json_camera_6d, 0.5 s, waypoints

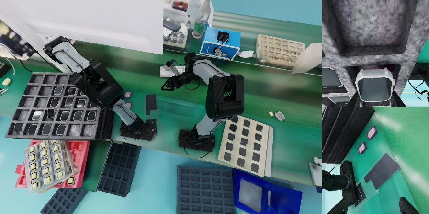R 27 -112 721, -79 31 53, 43 -33 84, 68. L -346 -82 663, 2 56 83, 100 4 -5, 41. Camera 765, 0 -35 -94
{"right": {"position": [0.027, -0.112, 0.721], "rotation": [-0.432, -0.892, -0.133, 0.429, -0.333, 0.840], "gripper": 0.068}, "left": {"position": [-0.346, -0.082, 0.663], "rotation": [0.062, -0.828, 0.558, 0.998, 0.042, -0.049], "gripper": 0.041}}

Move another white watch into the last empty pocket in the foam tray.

{"right": {"position": [0.027, -0.112, 0.721], "rotation": [-0.432, -0.892, -0.134, 0.428, -0.333, 0.840], "gripper": 0.068}, "left": {"position": [-0.347, -0.083, 0.668], "rotation": [0.060, -0.838, 0.543, 0.998, 0.050, -0.033], "gripper": 0.036}}
